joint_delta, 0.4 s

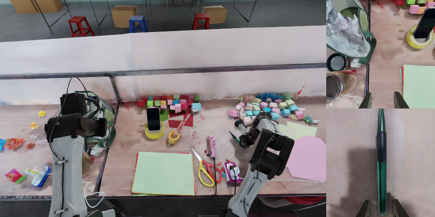R joints -31 124 92 -52 -8 -55, 382 -437 29, 16 6 -99, 41 -91 1, 30. L joints 12 77 98 -76 6 10, 303 276 329, 57 2 -82, 0 -100 -2, 30. Camera -78 12 860, 67 1 -74, -1 -100 -2

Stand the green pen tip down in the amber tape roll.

R499538486518502494501 L499498503501499500501
